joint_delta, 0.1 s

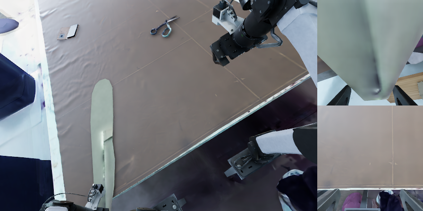R joints -13 77 99 -85 -5 -12, 274 -274 312, 46 -1 -89, 1 -100 1, 92. L joints 54 88 44 -48 -12 81, 94 431 21, -20 9 -98, -45 -89 1, 65. Camera 0 11 705, 52 -2 -85, -45 -86 -25

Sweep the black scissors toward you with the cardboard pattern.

L503502495513508504459
